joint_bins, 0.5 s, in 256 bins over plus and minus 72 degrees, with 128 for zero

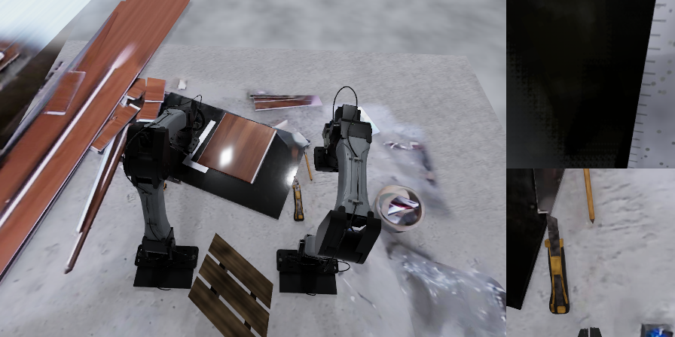R joints -10 79 78 -80 -2 -10, 252 -267 201, 16 0 -99, 1 -100 0, 3. L joints -4 120 86 -52 -13 17, 405 238 28, 7 23 -97, -35 -90 -24, 33. Camera -168 -41 943, 48 0 -88, 3 -100 2

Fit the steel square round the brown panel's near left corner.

128 128 128 128 128 128 10 120 130 132 124 126 119 91
